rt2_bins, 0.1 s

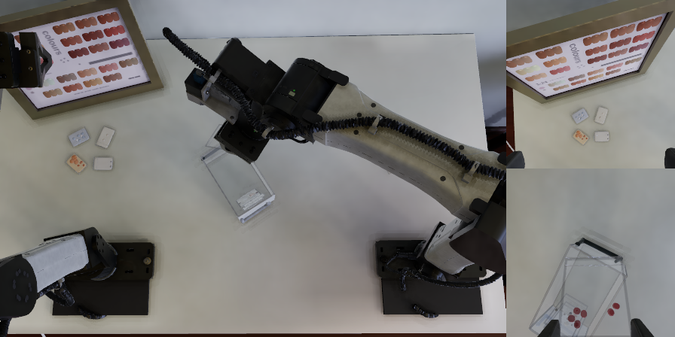R 201 46 166, 4 39 -92, 85 -50 -18, 47. L 278 350 296, 44 -3 -90, -3 -100 1, 93. Camera 2 0 851, 20 2 -98, -1 -100 -3

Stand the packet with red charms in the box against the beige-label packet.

0 116 130 128 114 133 115 145 128 128 128 128 128 128 1
